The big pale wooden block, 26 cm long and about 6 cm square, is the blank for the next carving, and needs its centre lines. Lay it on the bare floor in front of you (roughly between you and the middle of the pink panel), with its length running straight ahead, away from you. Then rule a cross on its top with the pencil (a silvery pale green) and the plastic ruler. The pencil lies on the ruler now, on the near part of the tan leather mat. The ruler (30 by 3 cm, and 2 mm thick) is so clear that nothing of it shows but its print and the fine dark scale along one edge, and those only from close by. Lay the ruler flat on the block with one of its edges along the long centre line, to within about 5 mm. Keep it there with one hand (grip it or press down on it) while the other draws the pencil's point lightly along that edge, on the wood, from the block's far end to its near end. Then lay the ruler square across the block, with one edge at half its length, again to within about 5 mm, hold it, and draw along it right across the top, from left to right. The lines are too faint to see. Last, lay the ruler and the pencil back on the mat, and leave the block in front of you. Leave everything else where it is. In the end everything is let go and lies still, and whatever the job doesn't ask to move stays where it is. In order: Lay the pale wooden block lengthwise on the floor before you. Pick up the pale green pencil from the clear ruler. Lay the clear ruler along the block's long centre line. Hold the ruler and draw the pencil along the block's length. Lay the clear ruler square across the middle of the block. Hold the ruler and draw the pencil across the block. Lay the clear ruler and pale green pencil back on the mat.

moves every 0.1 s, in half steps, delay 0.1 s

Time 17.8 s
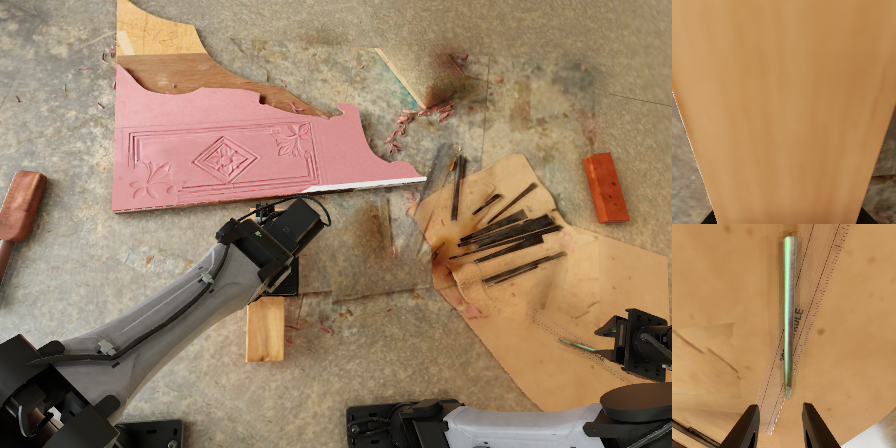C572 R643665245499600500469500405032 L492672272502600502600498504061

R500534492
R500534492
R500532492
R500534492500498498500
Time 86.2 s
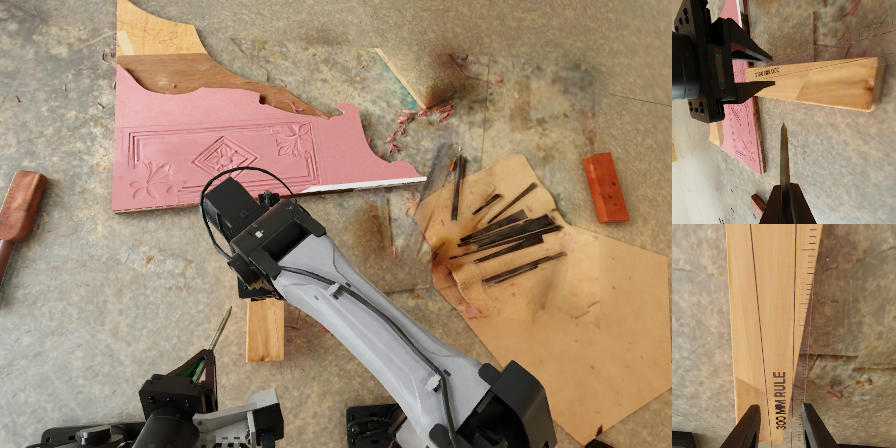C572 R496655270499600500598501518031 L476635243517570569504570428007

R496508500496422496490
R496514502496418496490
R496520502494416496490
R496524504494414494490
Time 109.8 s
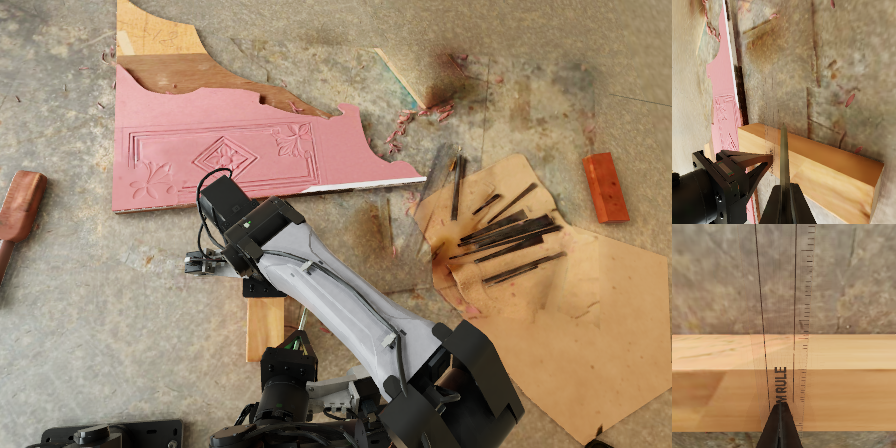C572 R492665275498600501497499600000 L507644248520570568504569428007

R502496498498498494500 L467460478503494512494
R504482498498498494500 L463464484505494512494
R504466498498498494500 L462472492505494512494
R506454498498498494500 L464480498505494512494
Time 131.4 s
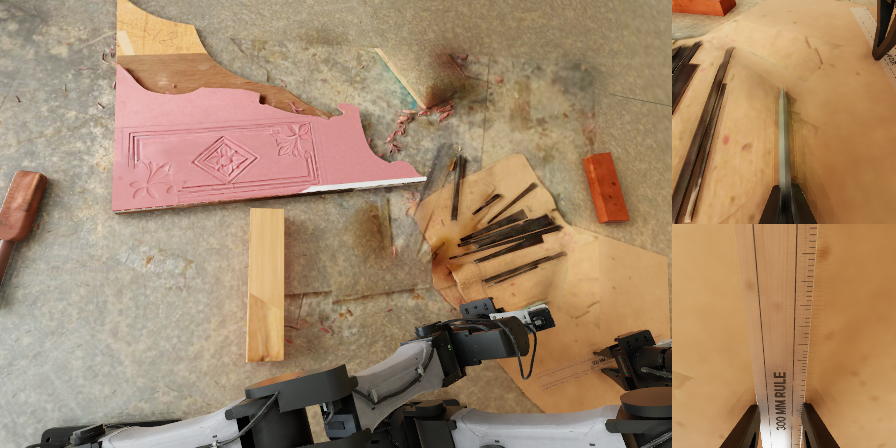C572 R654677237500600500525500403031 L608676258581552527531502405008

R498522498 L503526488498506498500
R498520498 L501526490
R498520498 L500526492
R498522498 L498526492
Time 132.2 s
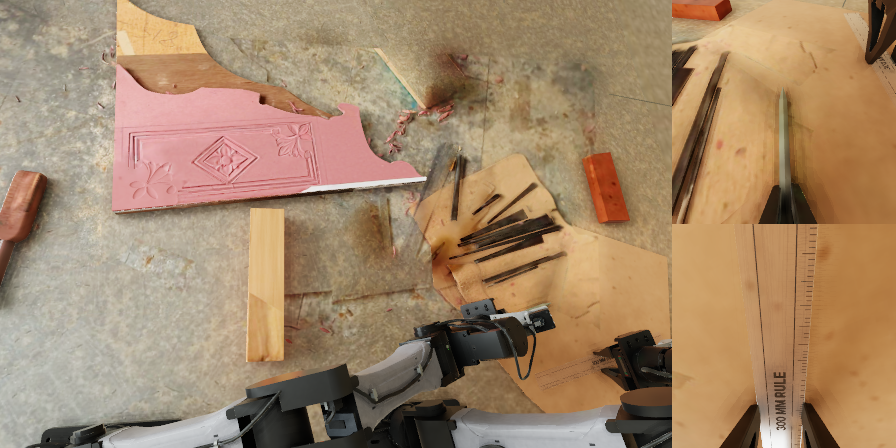C572 R654677237500600501525501403035 L609676257583550526529501404014

R500522494496500502515 L496526496498502504519
R503522480494504500500 L494526506
R503522480494504500500 L494526506
R503522480494504500500 L494526506
R503518480494504500500 L494522506
R503514480494504500500 L492518506
R503502480494504500500 L488506503
R503490480494504500500 L486492501
R503470480494504500500 L480472501
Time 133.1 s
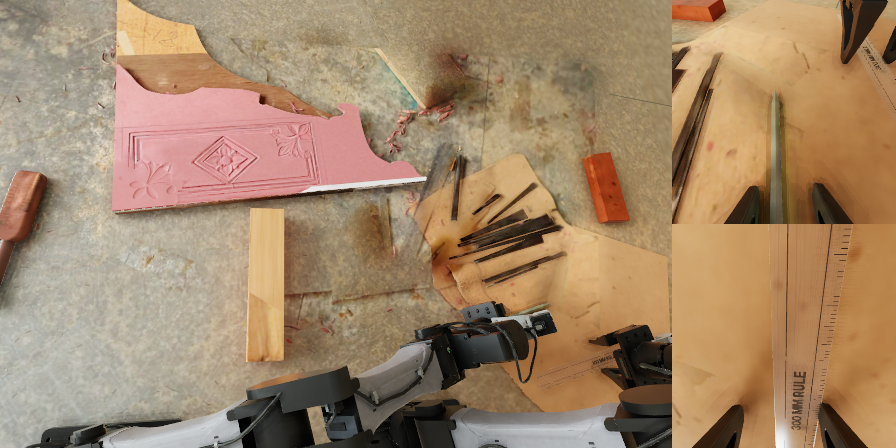C572 R653677239499600503526503404054 L609676255583549524528501404039

R507450480494504500500 L474454498
R507424480494504500500 L464432496498500506500
R507404486494502498500 L460410496
R501390490 L454386493
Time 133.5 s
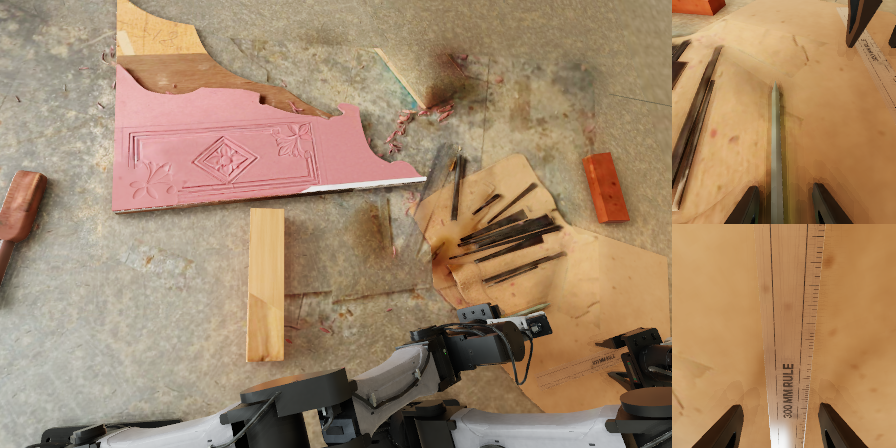C572 R655673238499600502525502403055 L605676254582553524527501404039

R490380491 L454364493500500494500
R488378491 L448346491503500488500
R486382491 L444338491503500486500
R482402491 L448352491503500486500
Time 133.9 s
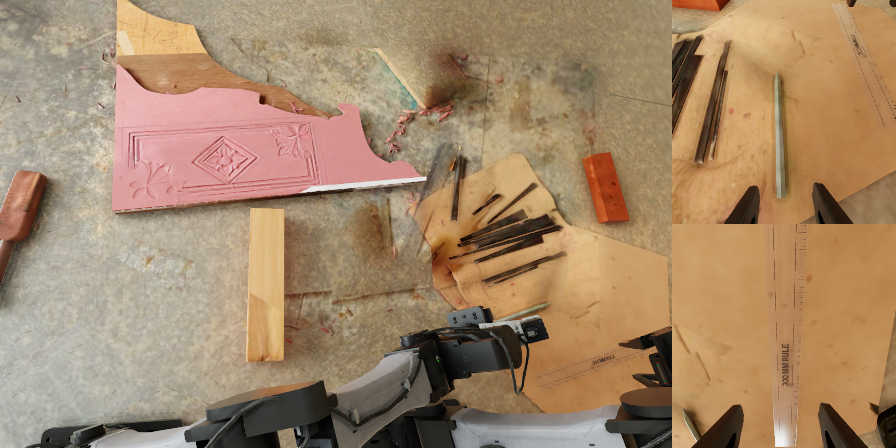C572 R657662238500600502525502403055 L596667252579557523527501404039

R481418491 L454368491503500486500
R481438491 L466396494503500488500
R484446491 L474418496502500492500
R490450493 L486432499502500492500
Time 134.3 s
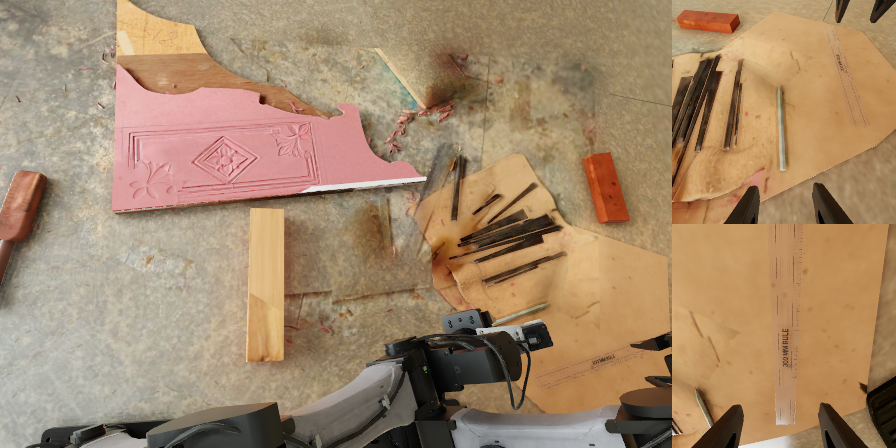C572 R655657238497600501525502403055 L589655250581554523527501404039

R494450494498500494500 L492438502502500492500
R496450494498500494500 L496436502503500490500
R496450496498500492500 L498434502503500490500
R498452494498500492500 L498432502503500490500
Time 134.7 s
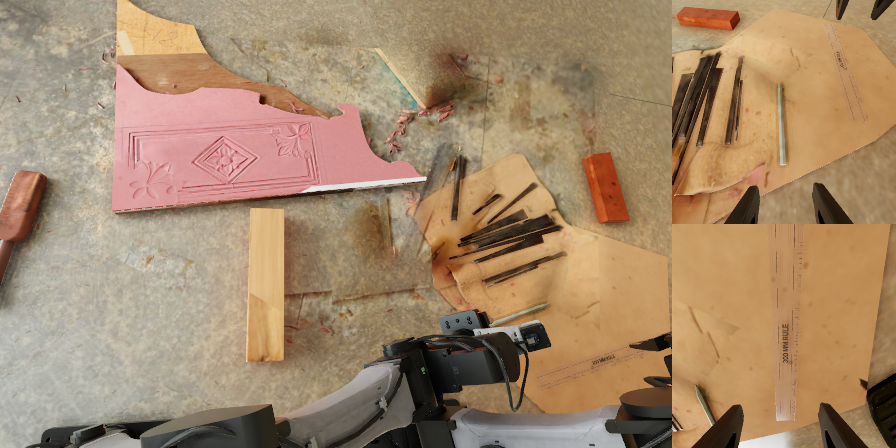C572 R655656238496600501525502403055 L588655250580556523527501404039

R496454496498500492500 L498432502503500490500
R496454494498500492500 L498432502503500488500
R496454494498500492500 L500430504503500488500
R496454494498500492500 L500430502503500488500
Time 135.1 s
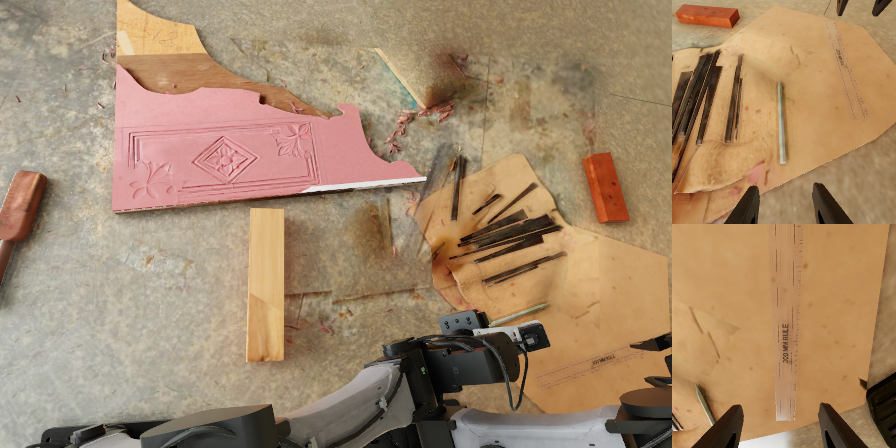C572 R655656238496600501525502403055 L588656250580556523527501404039

R496454496498500492500 L500428504503500488500
R496454494498500492500 L500428504503500488500
R496458496498500494500 L500428504503500488500
R496466496 L500428504503500488500
R496470496 L500428504503500488500
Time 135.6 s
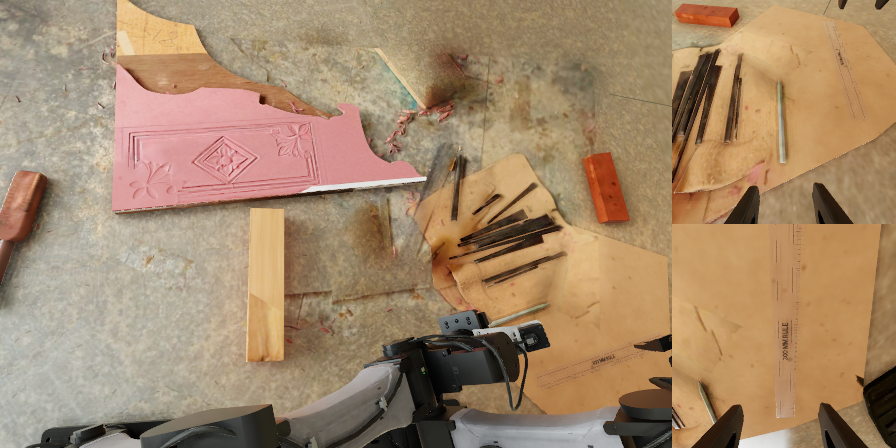C572 R655654237498600501525501403055 L588656250579556523527500404039

R498470496 L502434504503500488500
R500472496 L502444504503500490500
R500472496 L500450504503498490500
R500472496 L500450504503498490500
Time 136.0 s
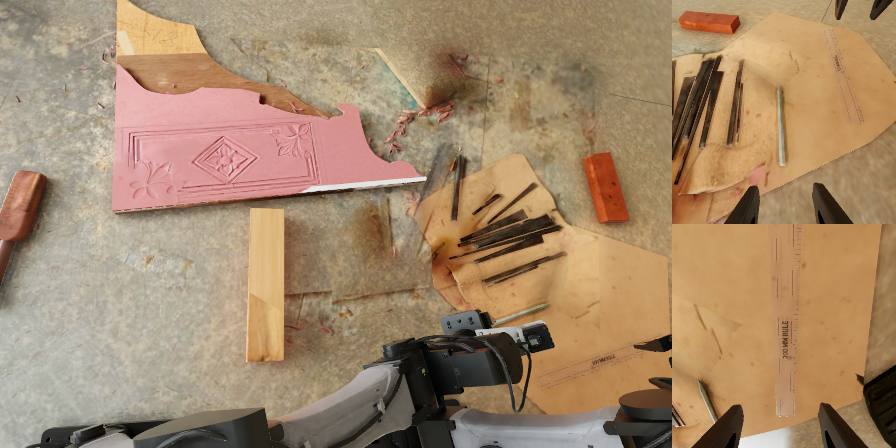C572 R654654237498600501525501403055 L588653250580555523527500404039

R500472496 L500452504503498490500
R500472496 L500450504503498490500
R498476496 L500450504503498490500
R496480496 L500450504503498490500
R498480498 L500450504503500490500
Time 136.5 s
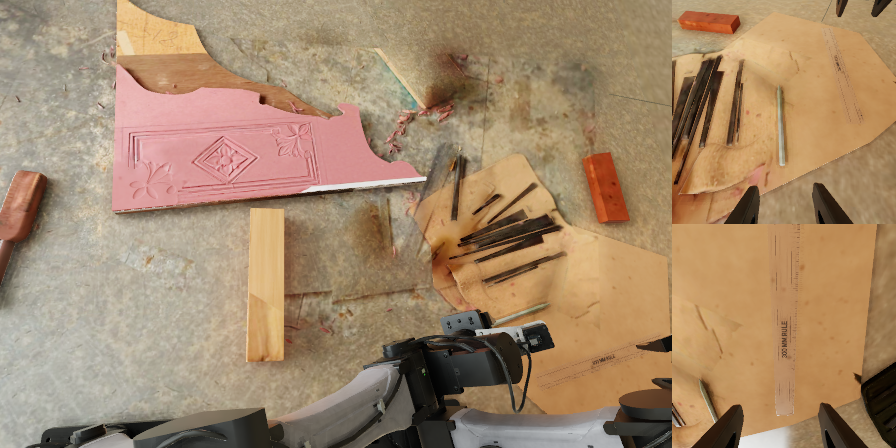C572 R655653237498600501525501403055 L588653250580555523527500404039

R498480498 L500450504503500490500
R498480498 L502456504502500492500
R498480498 L502466504502500494500
R498480498 L502472504502500494500
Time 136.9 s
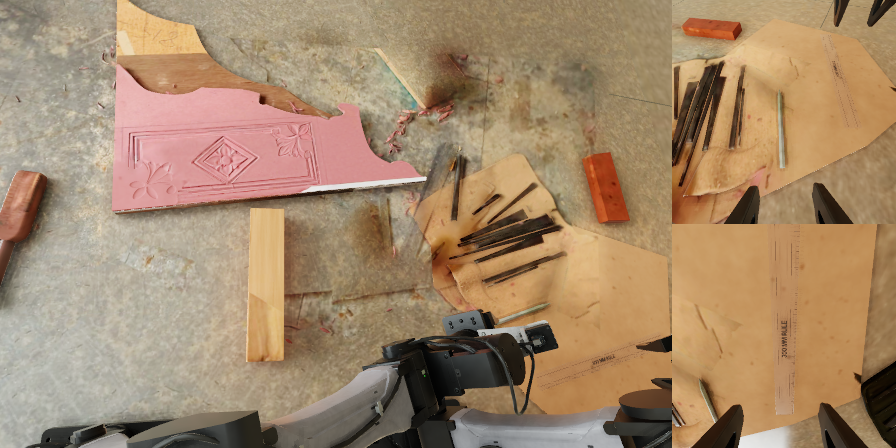C572 R655653237498600500525501403055 L588651250581554523527500404039

R498480498 L502472504502500494500
R500482498 L502472504502500494500
R500482498 L500472504502500494500
R500484498 L502470504502500494500
R500484498 L500472504
R500484498 L500474504
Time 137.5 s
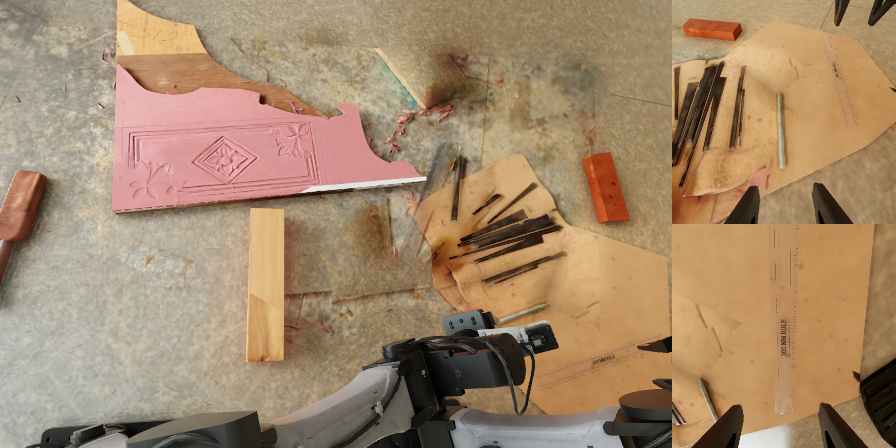C572 R655652237498600500525501403055 L588650250581554523527500404039

R500484498 L502474504
R500484498 L502476504
R500484498 L500476504
R500486500 L500476504
R500486498 L500476504
R500486498 L502476504
R500486498 L500476504
R500486500 L502478502
R500484498 L502482502
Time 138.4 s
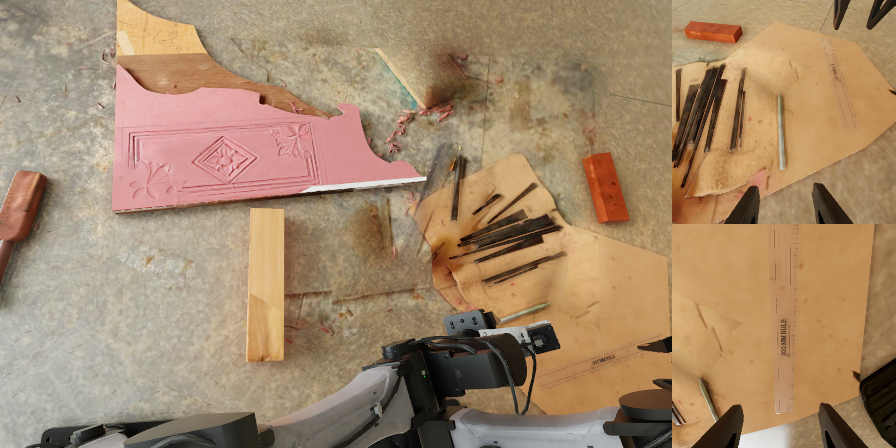C572 R655652237498600500525501403055 L588649250582553523527500404039

R500486500 L502484502
R500488500 L502486502
R500490500 L500486504
R500490500 L502486502
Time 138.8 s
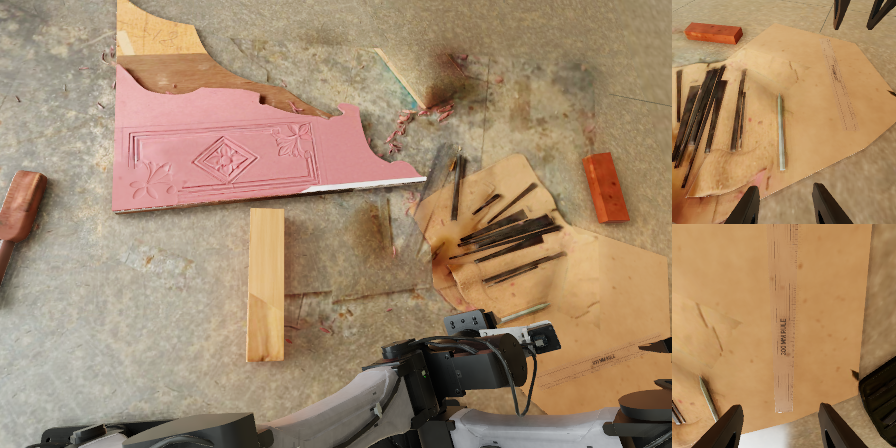C572 R655652237499600500525501403055 L588649250582553523527500404039

done
